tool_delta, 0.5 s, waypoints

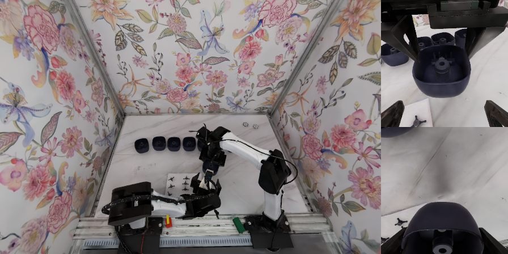R 117 786 404, 2 100 2, 94 -1 -33, 84. L 90 790 317, 31 35 89, 94 2 -33, 96. Camera 910, 0 77 64, 100 0 0

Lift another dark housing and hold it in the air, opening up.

R500500500500500500490 L515499546500499500501
